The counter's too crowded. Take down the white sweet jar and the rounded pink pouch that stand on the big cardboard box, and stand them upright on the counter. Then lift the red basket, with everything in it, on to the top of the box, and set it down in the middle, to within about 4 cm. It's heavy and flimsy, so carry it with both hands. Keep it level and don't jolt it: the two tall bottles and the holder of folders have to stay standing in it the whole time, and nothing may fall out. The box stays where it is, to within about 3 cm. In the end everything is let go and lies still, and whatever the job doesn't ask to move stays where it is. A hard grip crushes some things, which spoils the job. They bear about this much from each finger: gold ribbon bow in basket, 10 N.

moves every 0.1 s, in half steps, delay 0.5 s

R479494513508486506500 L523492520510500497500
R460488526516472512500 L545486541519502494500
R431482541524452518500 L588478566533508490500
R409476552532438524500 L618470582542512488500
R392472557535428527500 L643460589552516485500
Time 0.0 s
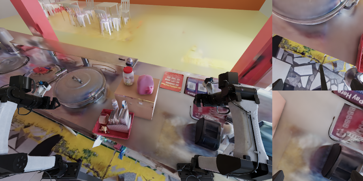C548 R592634348498588548600501502095 L371636346500589545600500499095

R385472561538422530500 L651452595556518484500
R383472562538420530500 L654448596557518481500
R383472557539418532500 L654444598556520479500
R382470554541418532500 L655448602556520479500
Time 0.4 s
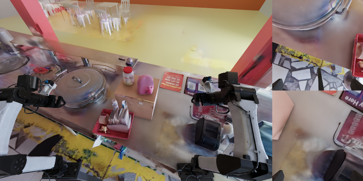C548 R587633351488584553599505513095 L381636351505586550600498493095

R383468549541418534500 L660456603554522480500
R384466545541420534500 L663456600552522478500
R385464542539420534500 L664450595554522478500
R389458541542420536500 L663446592554524478500
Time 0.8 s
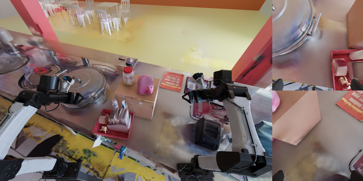C548 R573631360459572556587513547095 L407634362520574565597495476095

R392456536540422536500 L664444589554524478500
R400460529535428535500 L654442584552524478500
R407466523531432533500 L649436579550524479500
R426472518522448527500 L618440561542520481500
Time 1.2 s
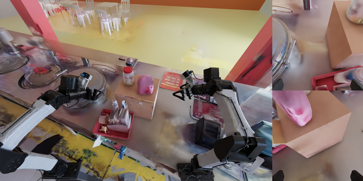C548 R559631367434559546566516573095 L429634373534560573592494462095

R444478515514460521500 L593446546533516484500
R466484498505476515500 L555452525523510487500
R482484489501484512500 L535452513520508490500
R489490478495490510500 L520456504516506491500
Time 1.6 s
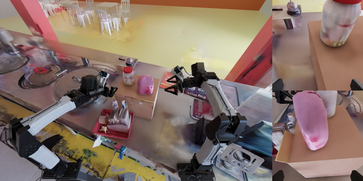C548 R542628378412540524530507595095 L457636387549543576585496448095

R490490482495492510500 L518460503514506492500
R492490486497492509500 L517464501510506493500
R492490486496494507500 L517466501510506493500
R493494490495494506500 L515472500509504495500
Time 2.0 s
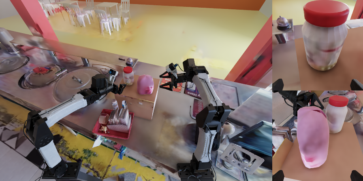C548 R534626384406532512512498599095 L469636394554534577582499443095

R494496493497496505500 L513484500505504496500
R495500497 L506496500
R498504501
R501506502 L498504501
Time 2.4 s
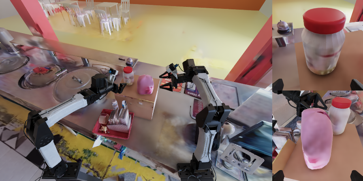C548 R534625382405531510510499599095 L470633394555530578582499442095

R501506502
R501508502
R501508502
R501504502
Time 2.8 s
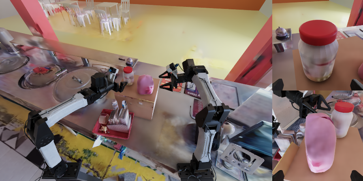C548 R533624381404528508508500600095 L472630394558526577580499440095

hold
hold
hold
L511508516
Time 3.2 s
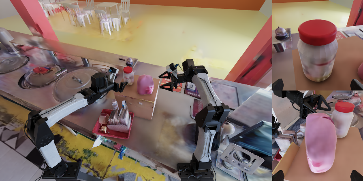C548 R533624381404528507508501600095 L472630394558526577580499440095

L523512529
L538520549497498503500
L545528560
L542528556495498504500
L534528544
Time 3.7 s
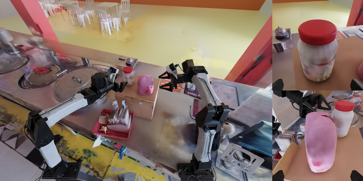C548 R533625381404528507508501600095 L472630394558526577580499440095

L525522534
L522516531498498501500
L514512519
L505514509
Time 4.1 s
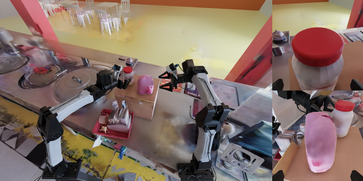C548 R533625381404528507508501600095 L478631403558525577580499440095

L501514502
L498508501
L498508501
L500508500
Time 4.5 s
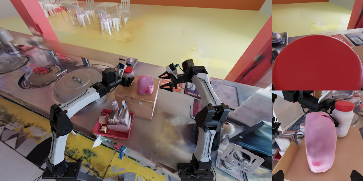C548 R533625381404528507508501600095 L483632409558525577580499440095

L500508500
L500506500
L500506500
L500504500
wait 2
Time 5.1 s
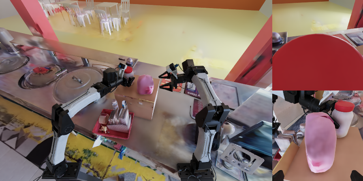C548 R533624381404528508508500600095 L483633410558526577580499440095

L501502502500500500460
L501502502500500500460
L502502499500500500460
L502502499500500500460
L500502500500500500460
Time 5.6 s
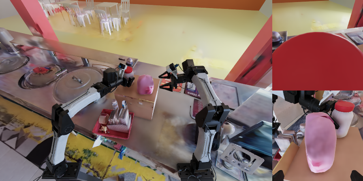C548 R533624381404528508508500600095 L483634410558526577580499440095

L500502500500500500460
L500506500499500502490
L499512498495500504490
L494492500495500504490
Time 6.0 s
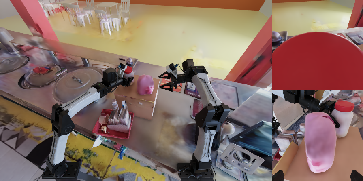C548 R533624381404528508508500600095 L483634410558526577580499440076

L487472504493498506490
L450450527497488503490
L415430550502478499490
L374424575511466495490
L342422599518454490490
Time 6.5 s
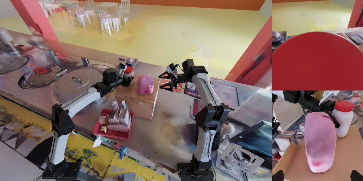C548 R533624381404528508508500600095 L483634410558527577580499440076

L340446600525454486490
L356466591528458483490
R502500506499502498500 L407514561531472485490
R501500510499504498500 L443542532530484487490
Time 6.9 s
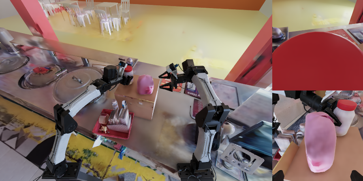C548 R533624381404528508508500600095 L482633411556533576581499441076

R478502523503508495500 L472538512533492484490
R454504534502512491500 L495514504540498480490
R421514528502510493500 L501496512546500478490
R401512517505506496500 L505508517546500478490
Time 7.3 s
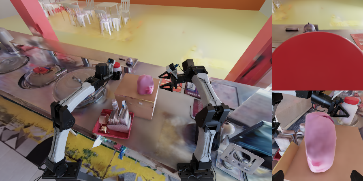C548 R533624381404528508508500600095 L456640428535534587593500463076

R411512508504506501500 L505532517539500482490
R428498509509506502500 L502554514531500485490
R448488507509506503500 L501532512526500488490
R457482504511504503500 L504498513528500488490
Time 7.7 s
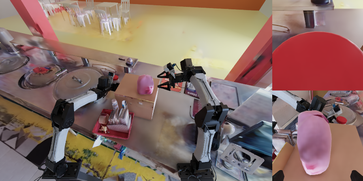C548 R529626384405531510511501599095 L450671428529541586595502468076

R500500500500500500500 L500500500500500500490
R500500500 L500500500
R504500501 L497500497
L497500497
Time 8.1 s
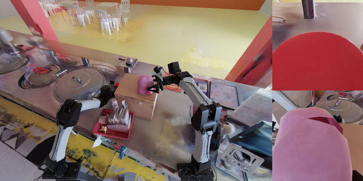C548 R514634385406534508510504599095 L450691428530538588595501468076

R503500503 L497500497
R503500503 L497500497
R503500503502500501495 L497498497498500501519
R501500504502500501495 L499496496500500500519
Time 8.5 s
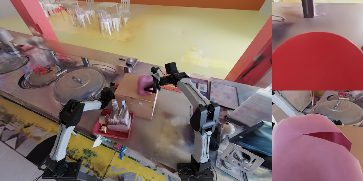C548 R510634385406534508510505599095 L450693428530535589595501468076

R501500502502500501490 L491486476500500500518
R501500502502500501490 L486468458506500498500
R501500502502500501490 L474448426506500498500
R502502501500500500490 L472408412513500494500
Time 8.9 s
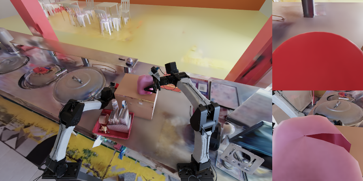C548 R510634385406534508510505599094 L450693428530536589595501468076

R503506497498500501490 L478388425520500490500
R503508495496500499490 L484390444522500489500
R509480503496504499490 L492420473520498490500
R517452509497510497490 L495450489515498494500
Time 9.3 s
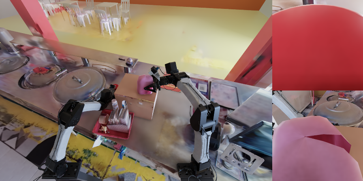C548 R510633385406534508510504599081 L448700423528543586595502468094

R554428520500540500490 L498464499513498494500
R588412524507566504490 L498464501511498495500
R615428510506586505490 L498464501511500495500
R627416506516594506495 L501464502511500495500
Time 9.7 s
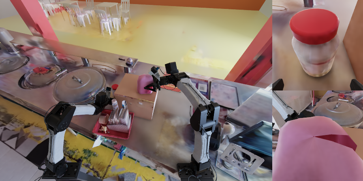C548 R510633385406533508510503599069 L444691410529542586594502467094

R627424506518598505495 L501464502511500495500
R626438511518598503495 L501466504511500495500
R631448513518600503505 L501476502507500496500
R637452514518602503500 L501490502
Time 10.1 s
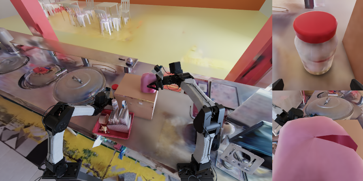C548 R519633388410537523528509596065 L443690409529542586595502467094

R639456511523602506500
R638458509529600506500 L499508498
R615492508531584507500 L499508498
R592522508533568507500 L498508499
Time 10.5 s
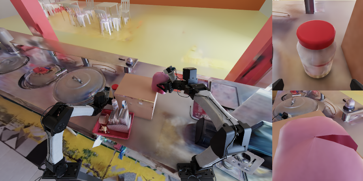C548 R537630385430539560567507574065 L443686409530537588595501468094

R555552511533542507500 L498508499
R529560512535524506500 L500506500
R511556516538512508500 L500506500
R502558522538508508500 L500506500
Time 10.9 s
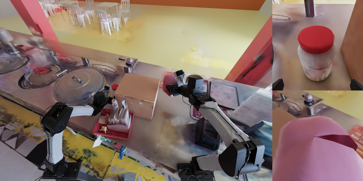C548 R553634385460541582591505542065 L444685409530536588595501468094

R499552525535506506500 L500506500
R499540525533506507500 L500506500
R499520525533506507500 L500506500
R499512525533506507500 L500506500
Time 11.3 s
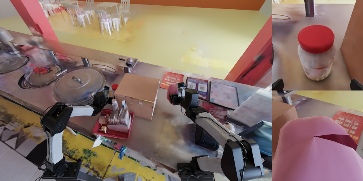C548 R563658383481542589598503519065 L444685409530536588595501468094

R498502521531506505500 L500504500
R499500519528506504500 L500504500
R499486519526506505500 L500504500
R497478520526504503500
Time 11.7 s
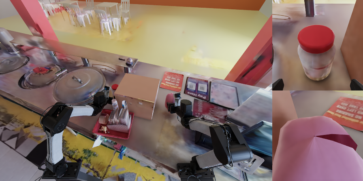C548 R564681382482543588598503519065 L444685409530536588595501468094

R500494513518504503500
R500512506509504502500
R501510502506504500500
R501508498
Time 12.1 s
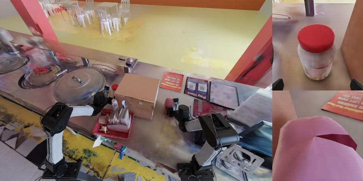C548 R564693383482541589598503518065 L443685409530536588595501468094

R501508496
R501508496
R503508495
R501508496
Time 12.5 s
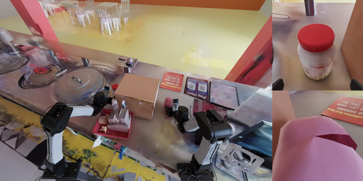C548 R564693385482534592598503518065 L443685409530537588595501468094

R501508496
R501508496
R501508496
R501508498
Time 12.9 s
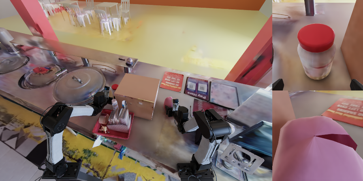C548 R563693385482533593598503518065 L443685409530537588595501468094

R501508498
R501506498
R501506498
R501506498
